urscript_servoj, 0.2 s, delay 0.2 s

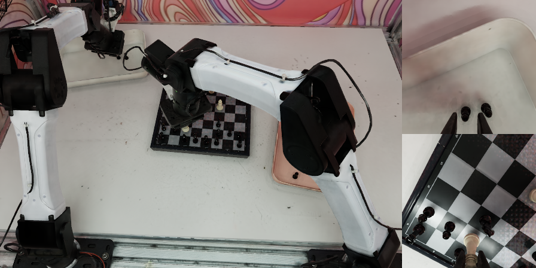R joints 52 132 115 -64 4 21, 309 71 64, 16 9 -98, 51 -86 0, 12. L joints 1 136 111 -35 6 10, 578 298 40, 49 -9 -87, -18 -98 0, 17. Camera -126 1 708, 53 4 -85, 5 -100 -1
servoj([0.9114, 2.2975, 2.0089, -1.1167, 0.0666, 0.3607]) # right
rq_move(221) # right
servoj([0.0097, 2.3745, 1.9410, -0.6111, 0.0990, 0.1724]) # left
rq_move(206) # left

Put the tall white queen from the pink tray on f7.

servoj([0.9143, 2.3067, 1.9985, -1.1087, 0.0673, 0.3638]) # right
rq_move(240) # right
servoj([0.0127, 2.3872, 1.9235, -0.5842, 0.0963, 0.1670]) # left
rq_move(207) # left
